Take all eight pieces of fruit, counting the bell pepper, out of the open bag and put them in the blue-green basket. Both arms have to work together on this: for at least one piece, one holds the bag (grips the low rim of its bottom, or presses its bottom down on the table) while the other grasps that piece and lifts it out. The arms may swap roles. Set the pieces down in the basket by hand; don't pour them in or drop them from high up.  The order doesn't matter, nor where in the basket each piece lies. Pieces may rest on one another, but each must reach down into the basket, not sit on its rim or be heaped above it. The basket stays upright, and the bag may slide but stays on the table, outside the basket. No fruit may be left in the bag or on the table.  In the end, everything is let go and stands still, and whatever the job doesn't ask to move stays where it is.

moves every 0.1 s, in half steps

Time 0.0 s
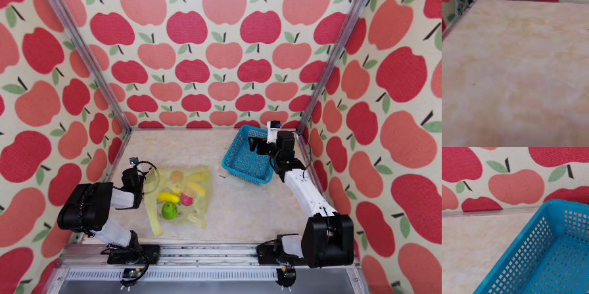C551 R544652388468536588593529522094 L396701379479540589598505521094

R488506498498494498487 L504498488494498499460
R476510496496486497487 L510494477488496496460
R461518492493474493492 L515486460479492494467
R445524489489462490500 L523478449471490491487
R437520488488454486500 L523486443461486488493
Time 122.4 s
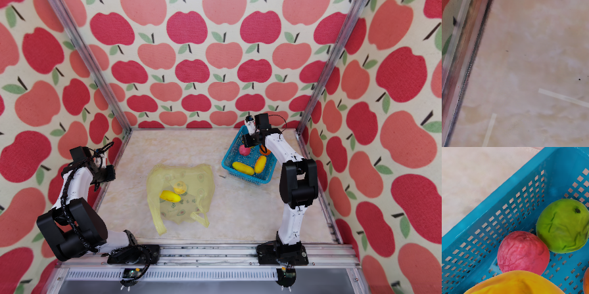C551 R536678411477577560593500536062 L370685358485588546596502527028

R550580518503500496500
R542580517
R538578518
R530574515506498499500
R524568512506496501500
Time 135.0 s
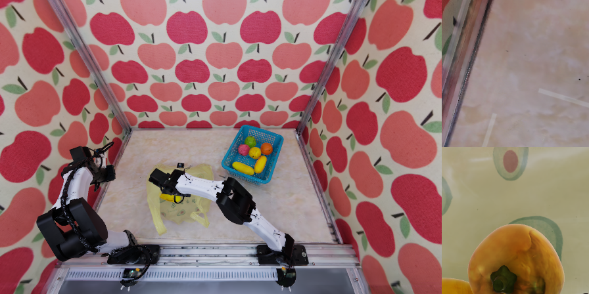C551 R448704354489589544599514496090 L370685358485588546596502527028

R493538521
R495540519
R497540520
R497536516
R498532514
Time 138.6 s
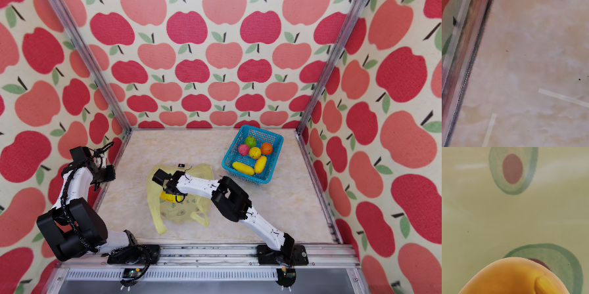C551 R446714359488589544599514497055 L370685358485588546596502527028

hold
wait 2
R500490498
R501476496
R501452492
R502428488
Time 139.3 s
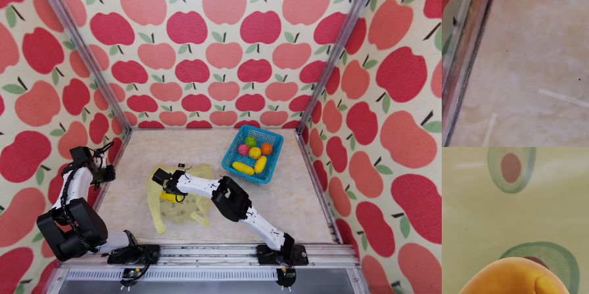C551 R447712359489590543599513497055 L370685358485588546596502527028

R506404491
R512388490
R527378498504500503500
R538366502505498505500
R550366516507498505500
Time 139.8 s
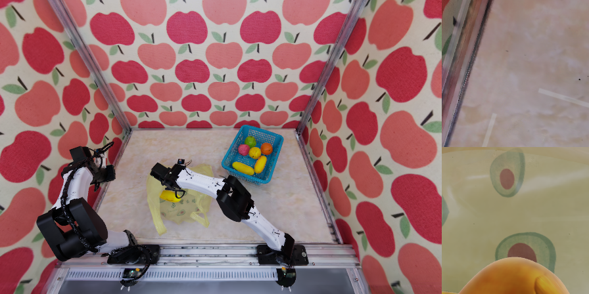C551 R450701358491590542599511497055 L370685358485588546596502527028

R560372528509498506500
R569392534508498501500
R578414533506498499500
R580432533507496497500
R580440533507494497500
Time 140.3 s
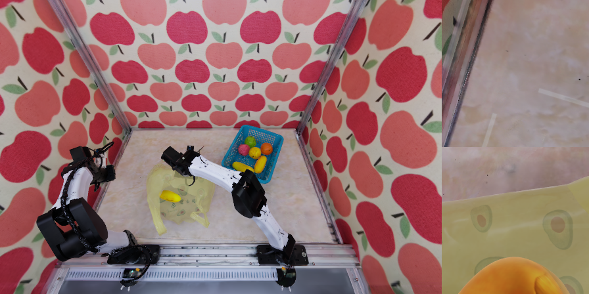C551 R463687367492589545599511497055 L370685358485588546596502527028

R575438537508494499500
R570434542510494502500
R568436543512494502500
R568438545513492504500
R568440543513492504500
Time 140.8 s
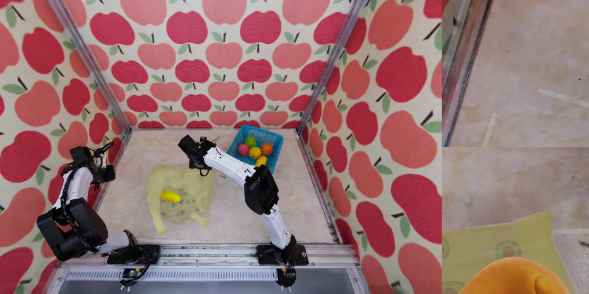C551 R479683376495589546600507498055 L370685358485588546596502527028

R566440543513492504500
R563436547513492504500
R564438545516490503500
R564440545516490503500
R566440543516490503500
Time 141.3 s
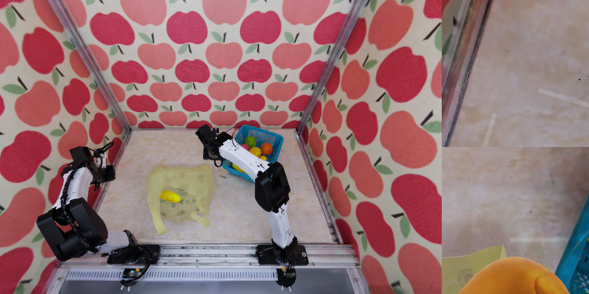C551 R494678387496587549600504500056 L370685358485588546596502527028

R564438545516490503500
R564438545516492503500
R564440545516492503500
R562438545516490503500
R561434546518490503500
